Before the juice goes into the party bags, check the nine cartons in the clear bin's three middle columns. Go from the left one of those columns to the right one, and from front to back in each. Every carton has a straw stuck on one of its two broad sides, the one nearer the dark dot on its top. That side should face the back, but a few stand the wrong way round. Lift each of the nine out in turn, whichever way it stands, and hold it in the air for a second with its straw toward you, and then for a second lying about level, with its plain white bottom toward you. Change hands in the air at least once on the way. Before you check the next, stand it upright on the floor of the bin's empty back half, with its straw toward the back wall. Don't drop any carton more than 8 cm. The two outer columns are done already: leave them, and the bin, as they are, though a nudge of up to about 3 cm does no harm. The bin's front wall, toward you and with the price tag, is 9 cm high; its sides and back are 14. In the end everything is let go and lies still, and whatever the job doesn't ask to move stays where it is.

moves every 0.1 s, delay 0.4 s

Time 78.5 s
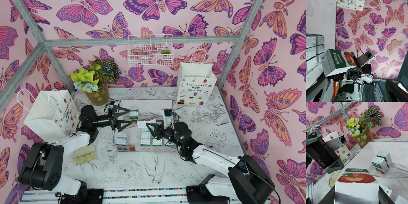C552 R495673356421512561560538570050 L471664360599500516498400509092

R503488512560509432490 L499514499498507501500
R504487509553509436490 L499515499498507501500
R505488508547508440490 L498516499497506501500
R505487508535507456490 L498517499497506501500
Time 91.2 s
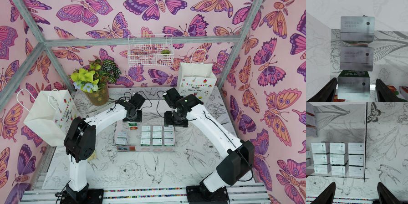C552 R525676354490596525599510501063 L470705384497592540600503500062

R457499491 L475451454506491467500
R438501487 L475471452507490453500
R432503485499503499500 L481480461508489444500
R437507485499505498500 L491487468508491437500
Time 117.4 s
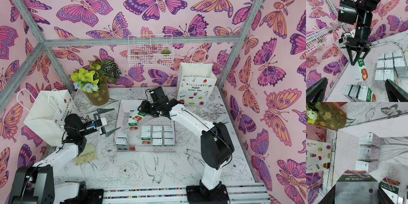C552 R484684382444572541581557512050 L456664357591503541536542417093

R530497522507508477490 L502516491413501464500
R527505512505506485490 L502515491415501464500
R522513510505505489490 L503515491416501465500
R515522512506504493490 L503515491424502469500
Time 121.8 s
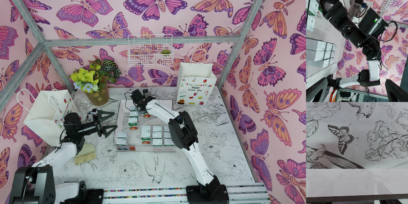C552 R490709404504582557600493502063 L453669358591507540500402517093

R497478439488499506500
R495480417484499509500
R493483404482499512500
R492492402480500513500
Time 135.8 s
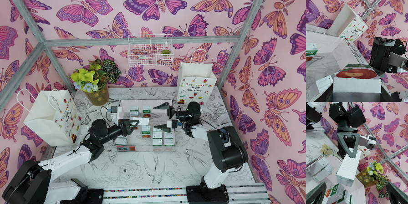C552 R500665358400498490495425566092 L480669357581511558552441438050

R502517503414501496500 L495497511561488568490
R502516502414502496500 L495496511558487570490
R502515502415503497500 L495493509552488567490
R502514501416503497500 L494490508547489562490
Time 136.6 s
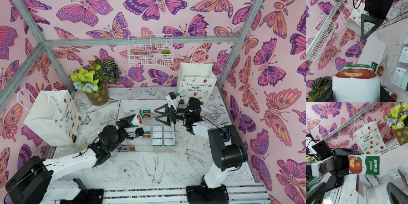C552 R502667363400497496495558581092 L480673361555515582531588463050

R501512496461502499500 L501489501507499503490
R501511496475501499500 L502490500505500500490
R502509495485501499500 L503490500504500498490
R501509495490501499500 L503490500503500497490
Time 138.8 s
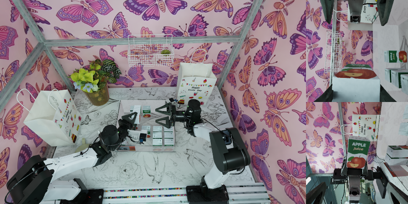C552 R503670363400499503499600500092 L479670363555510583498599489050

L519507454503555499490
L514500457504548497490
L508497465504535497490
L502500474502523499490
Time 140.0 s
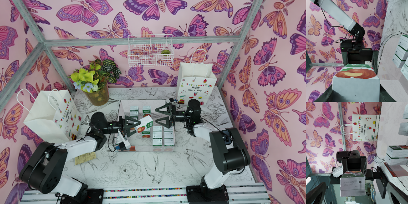C552 R503670363400499503499600500092 L486667346600500507500600502050

L499506499496500502490
L499505499497500501490
L500503499
hold
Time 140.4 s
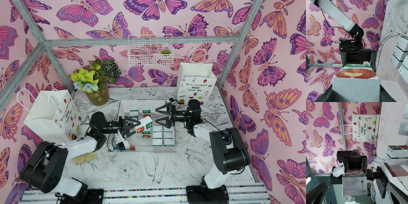C552 R503670363400499503499600500092 L485668346600501506499600500050

hold
hold
hold
hold
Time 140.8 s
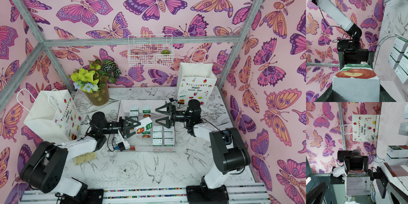C552 R503670363400499503499600500092 L485670346600502505498600497050

hold
R498500498500500500495
R495501496500500500495
R483501486500500500492
R472501477500500500492
R465501472500499500492
R467500475501500500492
R479500488500502500492
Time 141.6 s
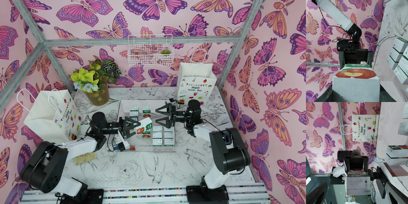C552 R502670362400499504499600499087 L485670346600502505498600496050

R488500496500504500492
R495499502500504501492
R497499502500502501492
R498499501500501501492
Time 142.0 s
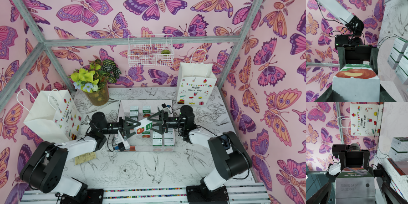C552 R492671352400499500499600500075 L485670346600502505498600497050

R498499500500500500492
R498500500499500500492
R498501500499500500492
R498501500499500500492
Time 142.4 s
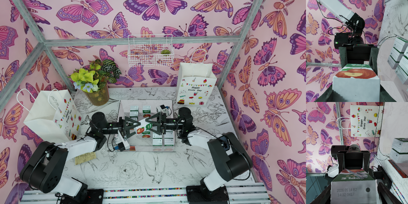C552 R491671352400499503499600500063 L485670346600502505498600497050

R498501500499500500492
R498501500499500500492
R498501500499500500495
R498501500499500500506
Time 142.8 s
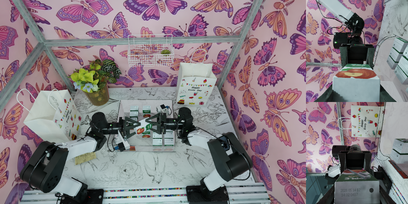C552 R491671352400499503499600501052 L485670346600502506498600496050

hold
hold
hold
hold
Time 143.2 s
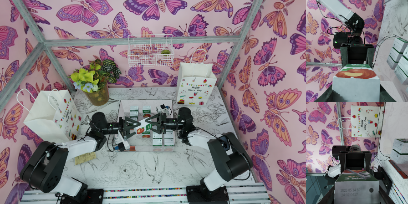C552 R491671352400499503499600500051 L485670346600502506498600496050

hold
R500501500500500500490 L499499500501500500540
L499499500501500500540
R500502500 L490498495501500500528
R503500501 L481500490
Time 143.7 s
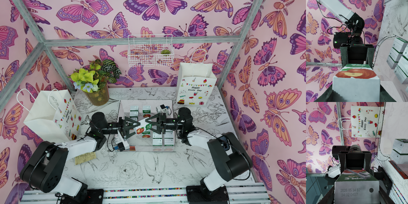C552 R490671352400499503499600500051 L485670346600502505498600496050

R503497502 L470502482
R503496502 L464508476496501502500
R502496508503502498490 L471512481493501502500
R501497514504503496490 L480513488490500502500
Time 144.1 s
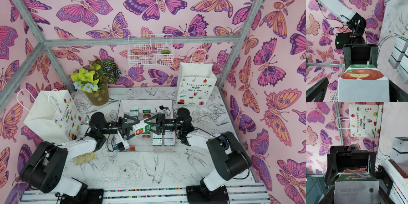C552 R489672351400499502499600498050 L484668346600501506499600499091

R499497528508509485490 L483513502477497501500
R498494542514515476490 L481514512464493501500
R499496551520521462490 L475514520443489497500
R501503550522524450490 L473514523428486494500
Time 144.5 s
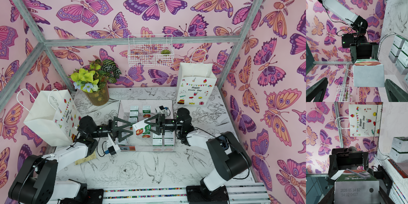C552 R489673351400501502501600498050 L474666341600499509500600503092

R504520548520524439490 L471512525417484489500
R507534545517523433490 L470512526411483484500
R513550547512522428490 L470510525410482480500
R520558546508523425490 L471511524409482476500
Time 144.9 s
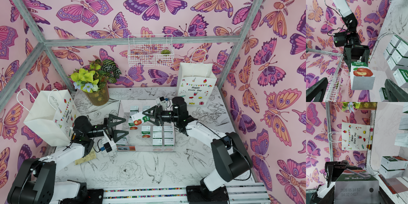C552 R487670366404521520523597509050 L468667345598501517503597476092

R526548536506520429490 L478510516411485473500
R529532526505517434490 L484509511414488471500
R531517513503513449490 L491508505417491469500
R530508505502510462490 L495506503419493469500
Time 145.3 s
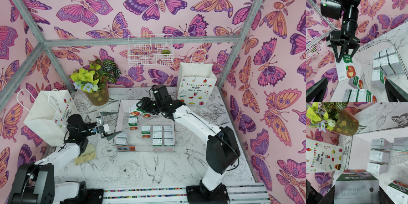C552 R482674381437562546575564516050 L459667353595505532525553419092

R529515498501507475490 L497505502420494468500
R523523497501505484490 L497504501421494468500
R515538498501503490490 L497503501422494468500
R508547499501501494490 L497503501423494469500
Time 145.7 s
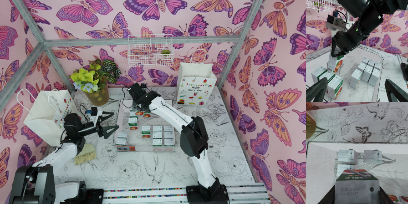C552 R482685390485583555599513507050 L454668356592507539540475412092

R502539505504501498490 L497503501431494472500
R498530511506501501490 L497503501439495476500
R496518517507501502490 L497502502456496483500
R497514519506501501490 L498502502470497488500
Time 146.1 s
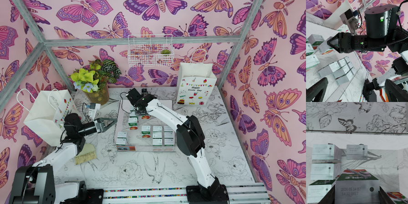C552 R489696388502585552600496503050 L454668357592506539525414455092

R500513516505501499490 L498501501482498493500
R502513512503501498490 L498501501489498496500
R504512508502501498490 L498501501493499498500
R506511507502501497490 L498501501495499499500
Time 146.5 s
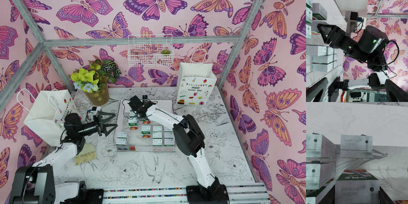C552 R488707388501585553600497503050 L453668358592506540505400505092

R507508505502502497490 L498501501496499499500
R507506505501502497490 L498501501497499500500
R507504505501502497490 L498501501
R507503505501502497490
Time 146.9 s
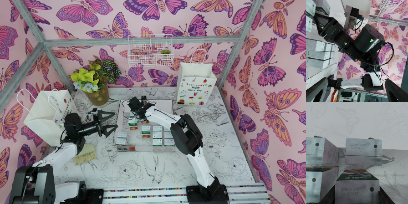C552 R487710390499584555600498504050 L453668358591506540500401515092

R507503505501502497490
R507503505501502497490
R506502505501502498490
R505501504
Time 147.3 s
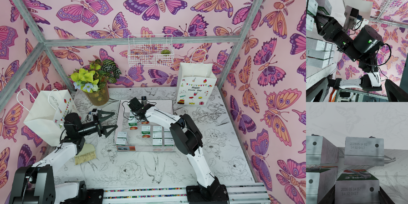C552 R487711390499584555600498505050 L453668358591507540499402518092

R504500503
R502500501
hold
hold
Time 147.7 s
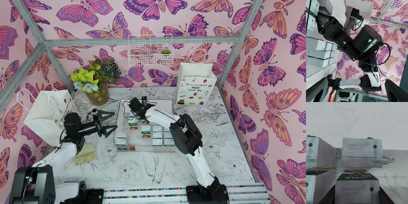C552 R487712391501583555600497504050 L453669358591507540499402519092

hold
R499500500500500500514
R500501500500500500514
R500500499500500500510
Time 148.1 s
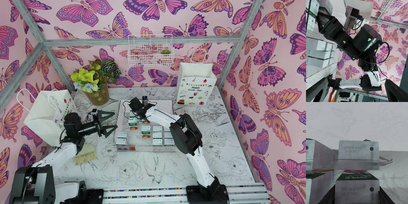C552 R488712392502583556600496503050 L453669358591507540500402518092

R499502498
R499494497
R499486496
R499471494
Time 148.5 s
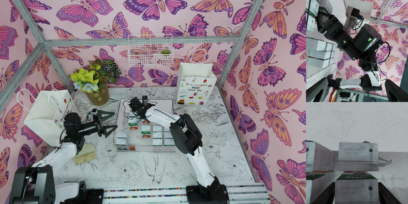C552 R488711392503582557600496502063 L453669358591507540500402518092

R500458492
R501454486497499500500
R503454481496499500500
R504465463489499502500
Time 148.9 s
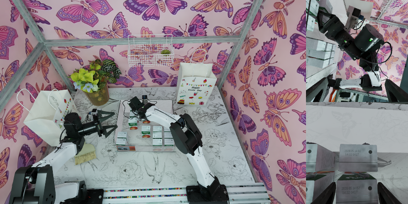C552 R488709393502582557600496502063 L453669358591507541500402518092

R504474448483498505500
R501487433477497508500
R497495423473497510500
R497510429474497509500
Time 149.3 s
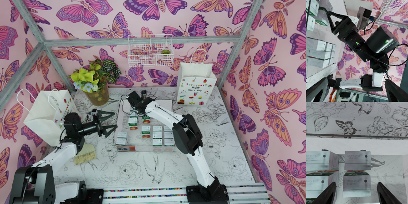C552 R488699393503583556600495502063 L453669358591507541500402518092

R498521439477498507500
R498521457484499505500
R498515471489499504500
R495502481494499505500
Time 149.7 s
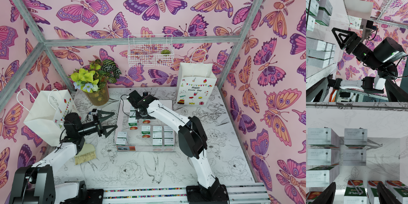C552 R489695379498591542600501503063 L453669358591507541500402518092

R494496486497499505500
R495494487498499505500
R496494487497499504500
R496493487497499504500
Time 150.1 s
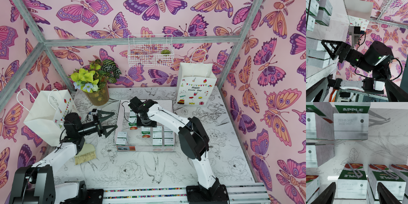C552 R490703369497596528600502503063 L453669358591507541500402518092

R496492487498499504500
R497493488498499503500
R498495491
R499499496
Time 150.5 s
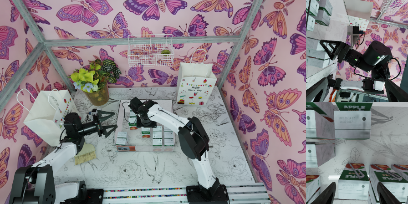C552 R490704369496596527600503503063 L453669358591507541500402518092

R502503498
R502503499
R503503499
R502502500
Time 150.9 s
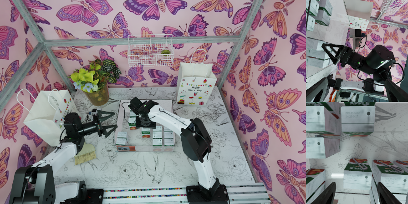C552 R489701367492596527600507504063 L453669358591507541500402518092

R502502500
R501502500
R501502501
R501502501
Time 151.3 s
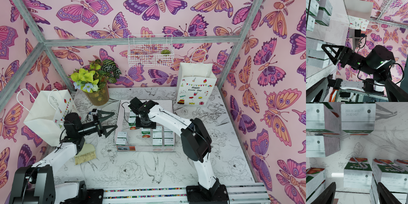C552 R489701366492596526600507504063 L453669358591507541500402518092

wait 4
R501503501
R501505500499500499500
R501513500498500497500
R500520500497500496500
R499528501495501495500
R499532502494502494500
R497525503496503495500
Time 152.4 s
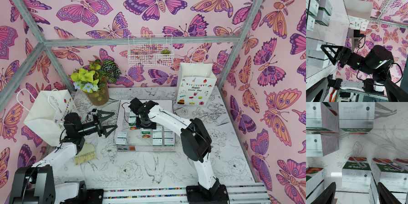C552 R489702366493597525600507504063 L453669358591507541500402518092

R495514505498504497500
R495505505500503499500
R496501504
R497500503
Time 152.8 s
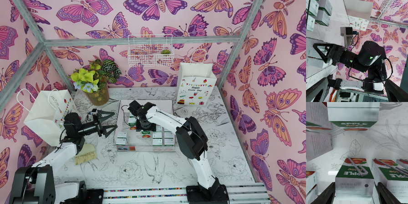C552 R489709365497598520600502503063 L453669358591507541500402518092

R498500503
R498500503
R498500503
R499501501
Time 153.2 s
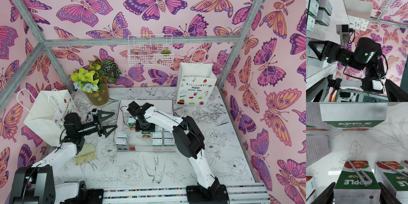C552 R489712366499598519600501501063 L453669358591507541500402518092

hold
hold
hold
hold
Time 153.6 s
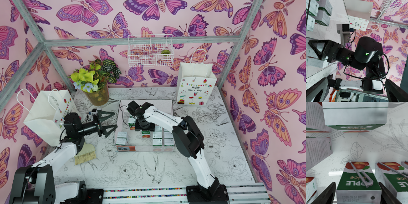C552 R488711367499598520600501500063 L453669358591507541500402518092

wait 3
R500501500500500500493
R500501500500500500493
R500501500500500500486
R500501500500500500486
R499497500500500500486
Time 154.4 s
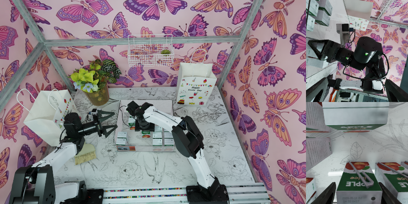C552 R488712367500598520600500500061 L453669358591507541500402518092

R499493499500500500486
R499473496500500500493
R499454493500500500493
R499430486501500501493
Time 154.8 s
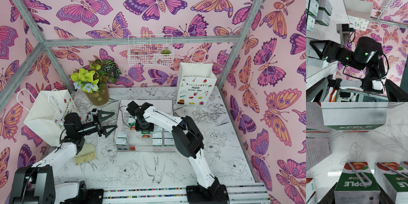C552 R488712367500598520600500500051 L453669358591507541500402518092

R500417480
R505420468500497501490
R509427459499494501490
R513448460499478505490
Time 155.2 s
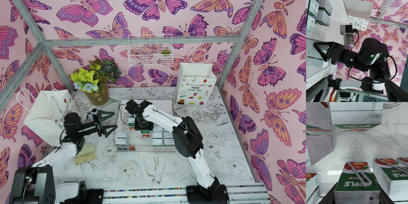C552 R487705366501598519600499500050 L453669358591507541500402518092

R512459467500463511490
R507467480505444520490
R498471491511431527490
R489473503521424533490 L501500500
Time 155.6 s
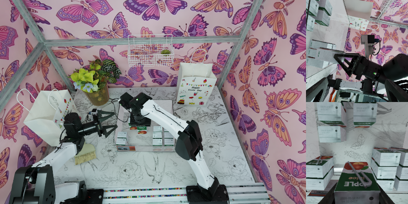C552 R484686359498598520600501506050 L453669358591507541500402518092

R482471506529421537490 L502500500
R476468504538420540490 L506500500
R474463503545421543490 L510500500
R474459502554425545490 L515500500
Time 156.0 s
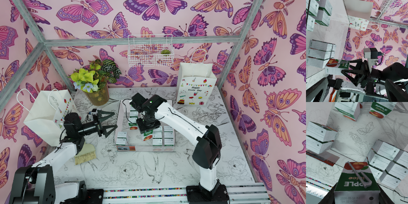C552 R491682350480597511585512550049 L453669358591507541500402518092

R475455501560429548490 L519500500
R477451500567435550490 L518501501
R479448499572440552490 L515501502
R481445497578448554490 L510502503
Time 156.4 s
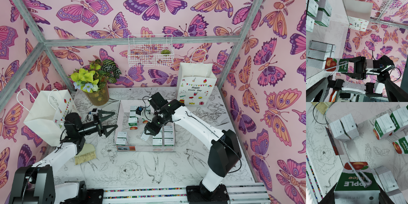C552 R492683351447585503528514595050 L454668358591507541500402517092

R484443495583454555490 L507503503
R488442494581463553490 L504503503
R492440494580470551490 L503504502
R496446494567477543490 L503504501
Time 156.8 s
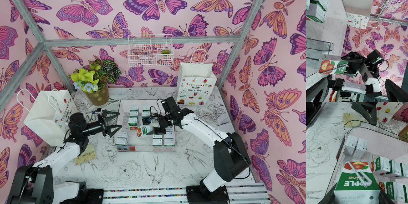C552 R489684352418558498476469592050 L459668358592507540500401517092

R500457492555482535490 L503504501
R503463489542486526490 L503504500
R505465488532489519490 L502504501
R506466488524492514490 L501502500
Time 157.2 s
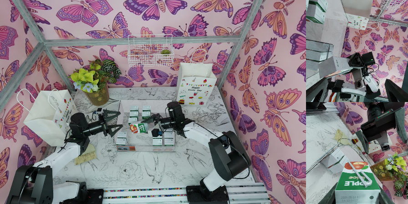C552 R485678353403524496477419554050 L460667358591507541500401516092

R507472490517494509490
R507481492512496506490
R507486493508497504490
R506486494508497504490
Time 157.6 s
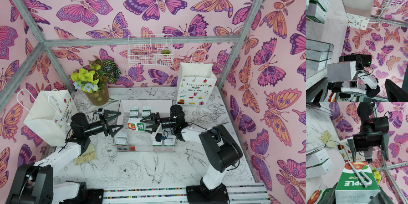C552 R484673353401505491493403524049 L461668358591507541500402518092

R505487495507498504490
R503488496506498503490
R502491497504499502490
R502493498
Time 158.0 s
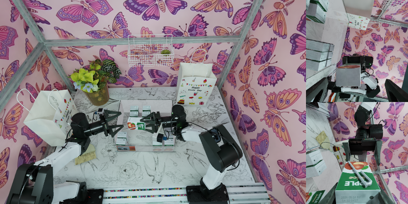C552 R484671352401502489495402520050 L461668358591507541500402518092

R501495499
hold
hold
R499503501
